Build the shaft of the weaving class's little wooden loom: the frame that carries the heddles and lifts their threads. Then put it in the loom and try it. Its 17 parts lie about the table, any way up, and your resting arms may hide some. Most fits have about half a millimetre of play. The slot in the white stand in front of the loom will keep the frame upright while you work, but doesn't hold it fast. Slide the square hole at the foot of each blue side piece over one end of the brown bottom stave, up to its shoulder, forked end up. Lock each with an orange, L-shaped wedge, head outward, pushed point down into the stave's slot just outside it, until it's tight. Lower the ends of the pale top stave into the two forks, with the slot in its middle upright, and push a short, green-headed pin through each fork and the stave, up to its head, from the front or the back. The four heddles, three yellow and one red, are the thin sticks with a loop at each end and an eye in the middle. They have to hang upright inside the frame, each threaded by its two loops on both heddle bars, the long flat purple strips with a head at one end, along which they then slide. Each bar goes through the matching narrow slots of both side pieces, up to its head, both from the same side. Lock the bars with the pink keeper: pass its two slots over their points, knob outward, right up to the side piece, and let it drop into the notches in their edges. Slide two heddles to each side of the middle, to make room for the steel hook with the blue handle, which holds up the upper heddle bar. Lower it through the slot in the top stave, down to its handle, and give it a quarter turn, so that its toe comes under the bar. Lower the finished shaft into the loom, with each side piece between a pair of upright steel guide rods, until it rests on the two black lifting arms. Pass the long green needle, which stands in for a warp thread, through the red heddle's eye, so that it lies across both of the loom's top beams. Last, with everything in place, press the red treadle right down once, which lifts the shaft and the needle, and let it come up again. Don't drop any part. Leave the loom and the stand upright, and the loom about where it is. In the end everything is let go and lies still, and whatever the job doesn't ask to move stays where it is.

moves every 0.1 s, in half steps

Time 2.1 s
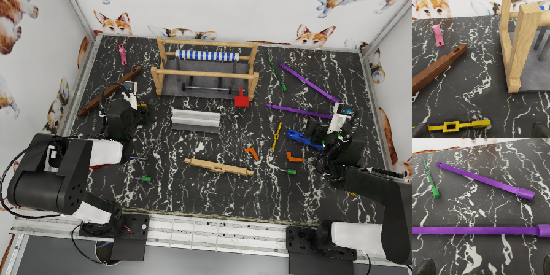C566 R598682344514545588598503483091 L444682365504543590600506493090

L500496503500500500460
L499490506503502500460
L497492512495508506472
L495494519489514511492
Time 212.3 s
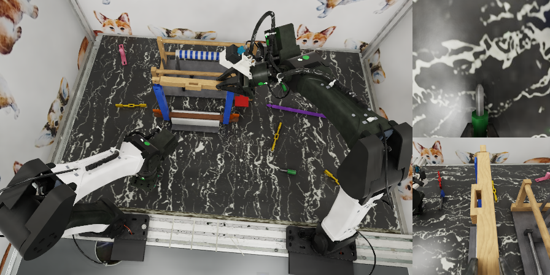C566 R508644352411545508507496600018 L453700299481598502526503596012

R506528498492504493490
R504528499491504492490
R504528499491504492490
R504528499491504492490
R506528501491504492490
R506528501491504492490
R506528501492504493490
R506526501492504493490
R506528501492504493490
R506528501492504493490
R506528501492504493490
R506528501492504493490
R506528501492504493490
R504526499492504493490
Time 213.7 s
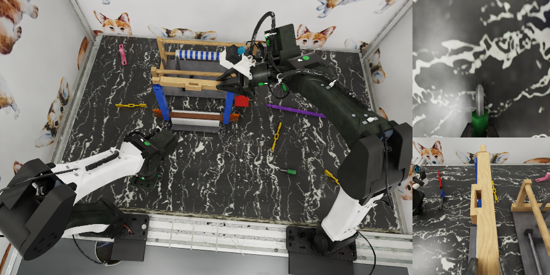C566 R508644352411544508507496600018 L453700299481598502526503596012

R504524499492502493490
R504522499492502493490
R504522499492504493490
R507530499491504492490
R508538501489504489490
R508546501487506487490
R511554501483506485490
R512562503482508484490
R514568502480508480490
R514576502478508479490
R517582502477510477490
R517584502476510476490
R515586503476508476490
R518590504475508474490
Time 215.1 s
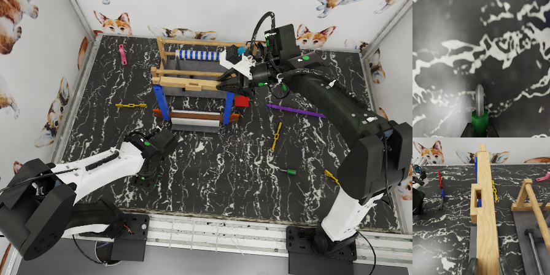C566 R508644352411545508507496600018 L453700299481598502526503596012

R519594505476508473490
R520598502477508470490
R518602501477508470490
R518604501475508468490
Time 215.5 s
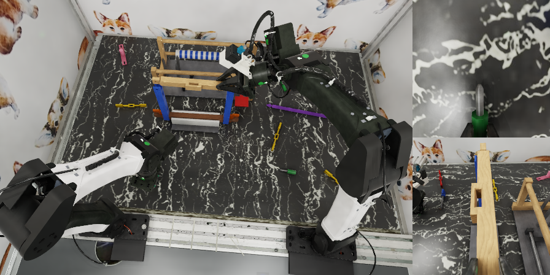C566 R508644353411545507506497600018 L453700299481598502526503596012

R520608500474508467490
R520608502474508467490
R520610502475508468490
R519602498477508470490
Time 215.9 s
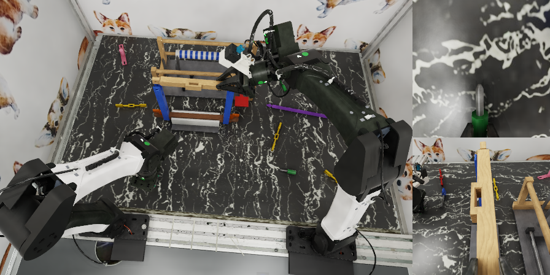C566 R508644353412546506506497600018 L453700299481598502526503596012

R521594494479506473490
R521592494479506476490
R521592494478506474490
R521592494478508474490
R518584494480506478490
R515576493481504479490
R514570495484504482490
R511562494486502485490
R509554495487502487490
R508546497490502490490
R505538496491500492490
R505532496495500494490
R500524497496498495490
R500520497498498497490
R500520497
R500520497
R500522497
R500522497
R500520497
R500520497
R500522497
R500522497
R500520497
R500520497
R499510498500496500490 L504494505502500499490
R496498498502494503490 L506490508503500498490
R496498498502494503490 L506482508
R496500498502496503490 L505474506
R493488498505494506490 L504462505502500499490
